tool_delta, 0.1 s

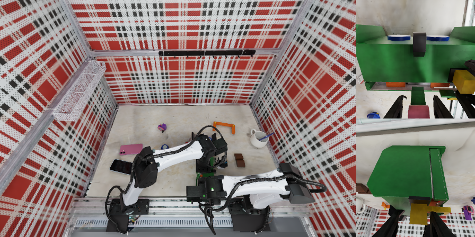R 146 764 216, 8 85 51, -100 5 8, 38. L 124 755 280, 6 100 0, -8 0 -100, 41. Camera 885, 0 77 63, 100 0 0

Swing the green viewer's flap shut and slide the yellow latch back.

R500505497498501502501 L493496470503501496501
